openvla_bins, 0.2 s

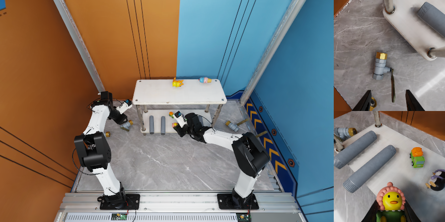R 63 100 931, -54 -5 84, 73 -52 44, 35. L -278 48 918, 21 28 94, 73 59 -34, 50. Camera 893, -1 -65 -76

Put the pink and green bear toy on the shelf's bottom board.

122 120 139 128 132 132 0 123 120 147 116 122 144 134
